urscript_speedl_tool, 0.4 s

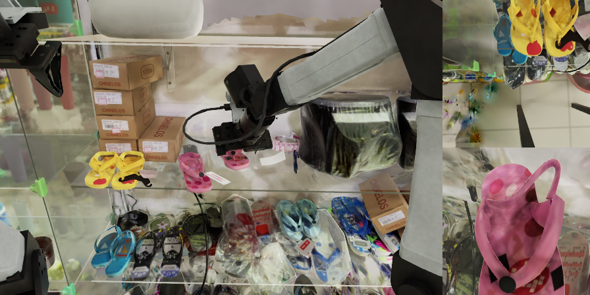R 42 284 646, -19 69 70, 96 -2 27, 85. L -306 97 441, 1 87 49, 100 -1 0, 98. Camera 336, 1 40 92, 100 -2 0

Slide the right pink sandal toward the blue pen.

speedl(in_tool([0.002, 0.000, 0.001, 0.00, 0.02, 0.01]), a=5) # right
rq_move(36) # right
speedl(in_tool([0.000, 0.000, 0.000, 0.00, 0.00, 0.00]), a=5) # left
rq_move(0) # left
